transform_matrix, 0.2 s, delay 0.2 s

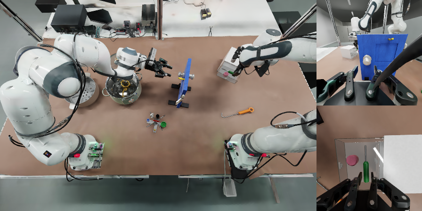R 508 -557 114, -1 0 -100, 85 -52 -1, 30. L 463 -57 205, -20 -94 -28, -98 21 0, 56. Camera -51 22 935, 35 1 -94, 0 -100 -1
right matrix: 0.522 0.853 -0.007 0.508 0.853 -0.522 0.000 -0.557 -0.003 -0.006 -1.000 0.114; gripper: 0.030
left matrix: -0.056 -0.978 -0.200 0.463 -0.271 0.207 -0.940 -0.057 0.961 0.001 -0.277 0.205; gripper: 0.056

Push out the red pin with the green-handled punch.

right gripper: 0.000
left matrix: -0.056 -0.978 -0.200 0.463 -0.272 0.208 -0.940 -0.056 0.961 0.002 -0.277 0.205
